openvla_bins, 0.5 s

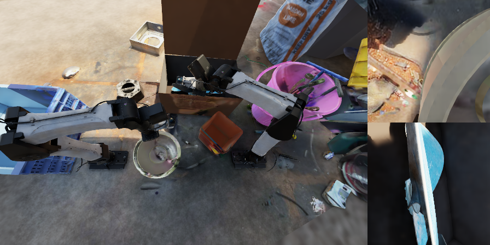R 62 -199 631, -20 -25 95, 19 -96 -22, 3. L -141 51 579, 10 32 94, 26 91 -33, 10. Camera 710, 5 -39 -92

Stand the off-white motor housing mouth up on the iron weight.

128 128 128 129 127 127 0 129 126 124 128 128 128 0
